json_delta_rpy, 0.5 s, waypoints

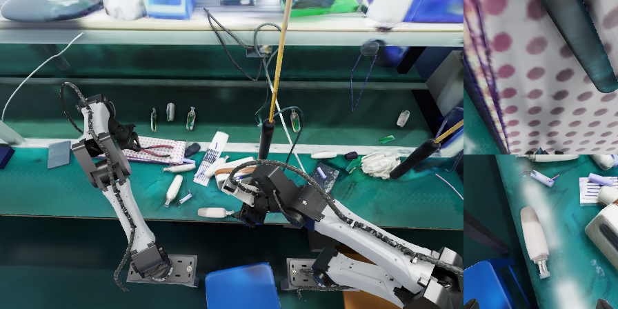R 163 11 162, 21 63 -74, 95 -31 0, 76. L 422 416 44, 2 -29 -96, 99 -9 5, 15. Camera -80 12 836, 52 3 -85, 3 -100 -2

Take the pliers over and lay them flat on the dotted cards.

{"right": {"position": {"x": 0.0, "y": 0.2, "z": -0.1}, "rotation": {"roll": -0.3, "pitch": 0.3, "yaw": 0.1}, "grip": 0.82}, "left": {"position": {"x": -1.2, "y": 2.7, "z": -15.9}, "rotation": {"roll": -0.5, "pitch": 0.4, "yaw": -0.1}, "grip": 0.36}}
